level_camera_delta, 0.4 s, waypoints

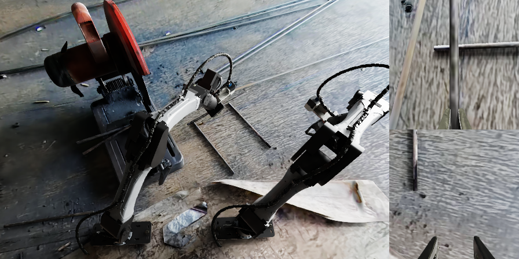R 439 714 429, -26 90 34, 82 2 57, 38. L 100 767 573, 42 83 37, 55 9 -83, 10. Camera 842, 0 86 52, 100 0 0

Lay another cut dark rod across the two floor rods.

R500500500500500500501 L500534499499500501490
